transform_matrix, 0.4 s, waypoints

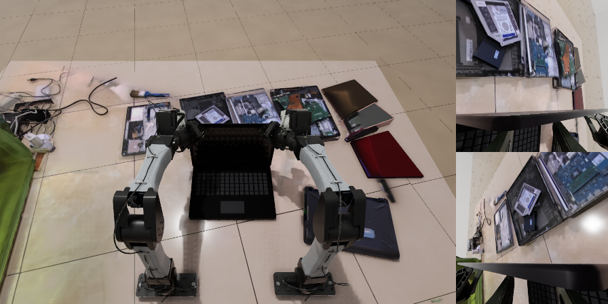R 488 -114 229, 63 53 -57, -10 -67 -74, 42. L 489 127 228, 63 -53 -57, 9 -67 73, 42. Camera -99 30 948, 57 -1 -82, -1 -100 0
right matrix: 0.770 -0.100 0.630 0.488 -0.522 -0.666 0.533 -0.114 0.366 -0.739 -0.565 0.229; gripper: 0.042
left matrix: 0.773 0.091 0.628 0.489 0.513 -0.672 -0.534 0.127 0.374 0.735 -0.566 0.228; gripper: 0.042

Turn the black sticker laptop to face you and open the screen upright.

right matrix: 0.723 -0.178 0.667 0.496 -0.567 -0.705 0.426 -0.133 0.394 -0.687 -0.611 0.218
left matrix: 0.727 0.165 0.666 0.496 0.557 -0.710 -0.431 0.145 0.402 0.684 -0.608 0.217
